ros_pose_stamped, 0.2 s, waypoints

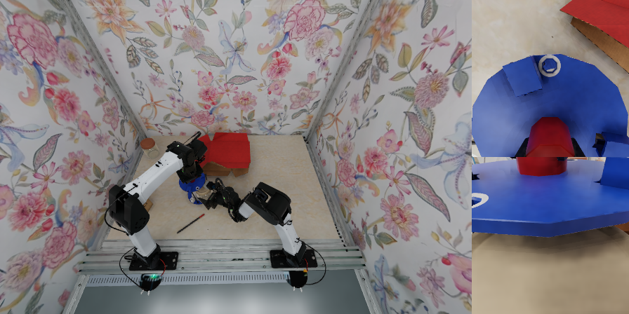R 301 106 63, 48 85 -21, 87 -50 0, 86. L 321 156 165, 18 12 -98, 56 -83 0, 30. Camera -121 -50 881, 63 -1 -78, -2 -100 0
right_pose: {position: {x: 0.3007, y: 0.1062, z: 0.0631}, orientation: {x: -0.673, y: -0.390, z: -0.542, w: 0.317}}
right_gripper: {position: 0.0859}
left_pose: {position: {x: 0.3215, y: 0.1564, z: 0.1650}, orientation: {x: -0.950, y: -0.293, z: -0.105, w: 0.033}}
left_gripper: {position: 0.0297}

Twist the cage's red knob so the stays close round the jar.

right_pose: {position: {x: 0.3026, y: 0.1098, z: 0.0564}, orientation: {x: -0.677, y: -0.386, z: -0.544, w: 0.313}}
right_gripper: {position: 0.0747}
left_pose: {position: {x: 0.3214, y: 0.1563, z: 0.1650}, orientation: {x: -0.950, y: -0.293, z: -0.105, w: 0.033}}
left_gripper: {position: 0.0000}
